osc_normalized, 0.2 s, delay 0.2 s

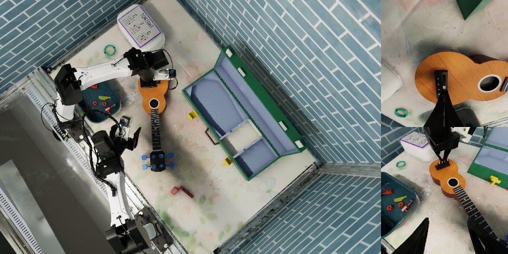R 213 80 149, 67 38 -64, 49 -87 0, 66. L 402 196 89, 7 -4 -100, -58 -82 0, 3. Camera 307 -181 1269, 8 10 -99, 77 -64 0

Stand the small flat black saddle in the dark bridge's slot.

[0.000, 0.000, 0.000, 0.000, 0.000, 0.000, -0.40, 0.001, -0.001, 0.002, -0.001, -0.004, 0.000, 1.00]
